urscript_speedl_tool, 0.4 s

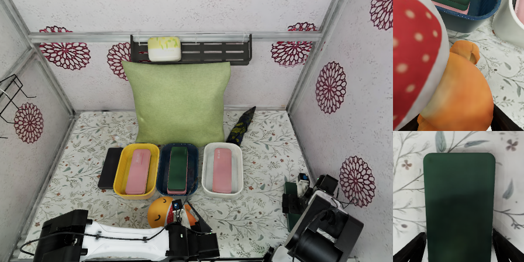R 382 862 337, 4 94 33, 99 1 -15, 86. L -32 805 231, 5 85 52, 97 -16 17, 68. Camera 878, 0 77 64, 100 0 0

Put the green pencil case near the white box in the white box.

speedl(in_tool([-0.003, 0.000, 0.001, 0.00, 0.00, 0.00]), a=5) # right
rq_move(1) # right
speedl(in_tool([0.000, 0.000, 0.000, 0.00, 0.00, 0.00]), a=5) # left
rq_move(172) # left
